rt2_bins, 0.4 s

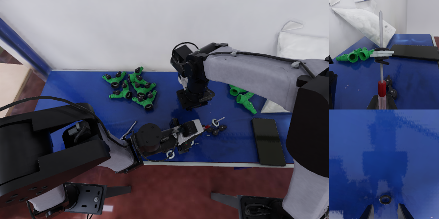R 323 -63 25, 2 1 -100, 38 -93 0, 30. L 219 -90 79, 38 -91 -13, -92 -37 -13, 10. Camera 58 0 549, 43 6 -90, 7 -100 -4

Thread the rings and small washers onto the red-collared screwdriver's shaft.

0 128 128 121 128 128 128 171 128 128 128 128 128 128 255
